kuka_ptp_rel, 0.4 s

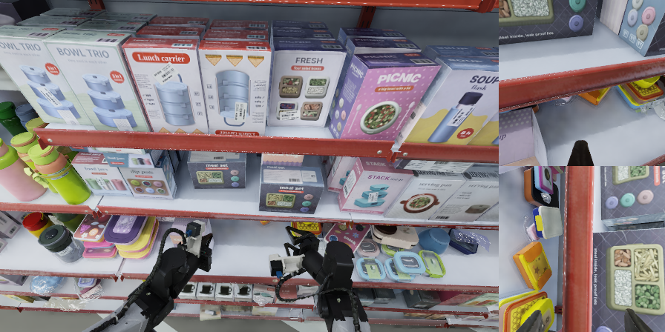R joints 0 43 16 6 -31 -92, 274 -143 359, 80 52 -32, 36 2 93, 61. L joints -30 51 9 25 -8 -7, 276 97 334, 89 -36 -29, -35 -93 9, 0. Camera -62 -31 1005, 70 2 -72, 4 -100 2

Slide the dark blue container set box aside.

R: PTP_REL {A1 -15.03, A2 1.02, A3 4.12, A4 -5.19, A5 -10.77, A6 -7.32}
R: GRIP(57.9)
L: PTP_REL {A1 -11.56, A2 7.36, A3 5.85, A4 1.08, A5 -11.14, A6 -2.33}
L: GRIP(0.5)
